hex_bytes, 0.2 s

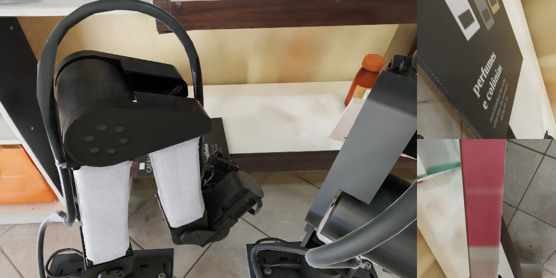R 306 334 379, 13 92 38, -32 40 -86, 11. L 0 530 401, -2 38 92, 39 -85 36, 85. Camera 550, -1 72 69, 100 1 0

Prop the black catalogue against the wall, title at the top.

800800800800800800FFF82882782477681A6A4165
